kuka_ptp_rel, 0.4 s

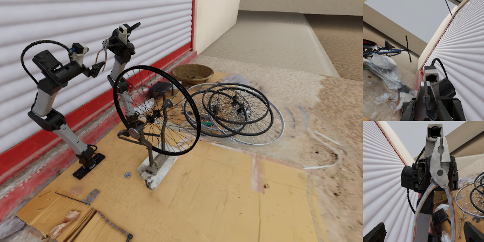R joints 19 68 117 -21 -64 59, 111 -12 653, 8 98 21, 84 5 -54, 92. L joints -9 79 130 -9 63 -73, 164 31 702, 20 -93 30, -84 -1 54, 25. Camera 837 -520 887, -37 70 -61, 88 47 0

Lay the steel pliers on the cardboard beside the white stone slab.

R: PTP_REL {A1 13.33, A2 5.44, A3 7.58, A4 -8.43, A5 12.95, A6 -6.99}
R: GRIP(91.9)
L: PTP_REL {A1 -0.01, A2 0.15, A3 -0.04, A4 0.01, A5 0.03, A6 -0.10}
L: GRIP(0.0)
